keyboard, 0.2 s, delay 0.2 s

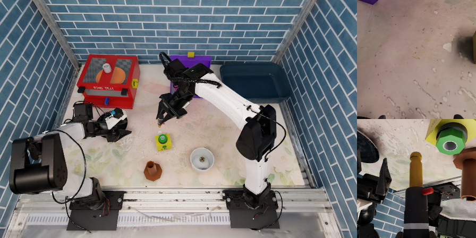R -60 631 375, -59 76 -26, 64 24 -73, 20. L -226 761 411, 74 56 38, 44 2 -90, 56. Camera 833, 1 86 51, 100 -1 0

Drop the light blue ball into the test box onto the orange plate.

R> a1 f3 w8 i4 q3 j1 x20 L> a21 r2 w11 k2 q2 j4 x11
